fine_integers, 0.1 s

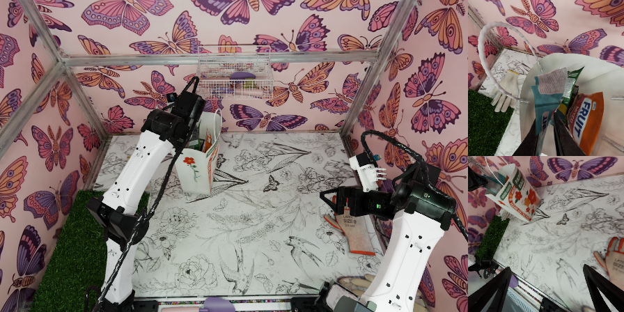R 223 -303 315, 59 52 -62, 30 -85 -42, 94. L 469 140 305, 67 23 -70, 29 -96 -3, 16. Camera -112 -30 898, 63 -1 -78, -2 -100 0
22258,-30324,31452,-24266,-1810,-9471,9380,46889,14015,30492,-27455,-3952,-11364,1594

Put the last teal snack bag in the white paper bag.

22258,-30322,31452,-24248,-1829,-9477,9380,47294,14162,28427,-27229,-3979,-10696,1001
